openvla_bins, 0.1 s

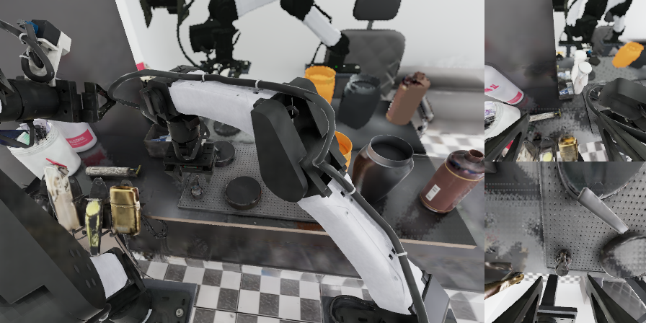R -114 41 614, 1 68 73, 100 4 -6, 60. L -293 -120 484, 22 -26 94, 97 13 -19, 92. Camera 539, -4 -69 -72

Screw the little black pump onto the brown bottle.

128 130 130 127 121 119 166 128 128 128 128 128 128 255
